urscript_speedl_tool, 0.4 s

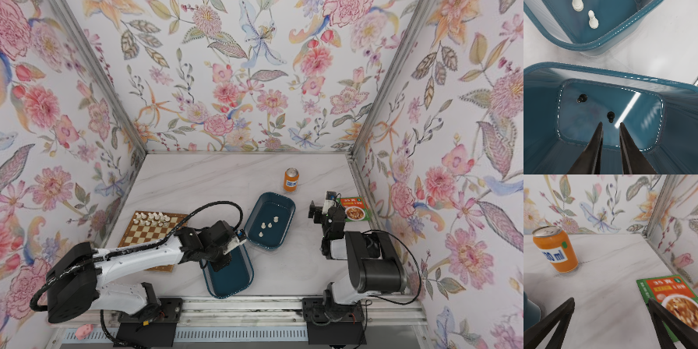R 267 793 490, 10 34 94, 100 -3 -9, 95. L -119 815 278, 31 94 17, 53 -2 -85, 22. Camera 882, 1 77 63, 100 -1 0

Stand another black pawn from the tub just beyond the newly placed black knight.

speedl(in_tool([0.000, 0.000, 0.000, 0.00, 0.00, 0.00]), a=5) # right
rq_move(0) # right
speedl(in_tool([-0.009, 0.000, 0.014, 0.00, -0.05, 0.00]), a=5) # left
rq_move(192) # left
